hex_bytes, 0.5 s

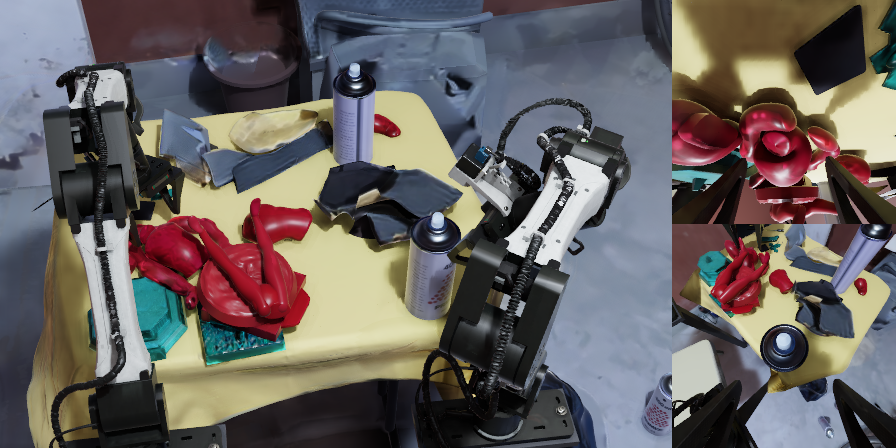R 181 934 792, -59 71 37, 54 1 84, 94. L -278 1072 925, 24 95 -20, 62 1 79, 80. Camera 1125, 0 76 65, 100 0 0

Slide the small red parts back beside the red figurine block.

800800800800800800000B3F75866E813AF5855286
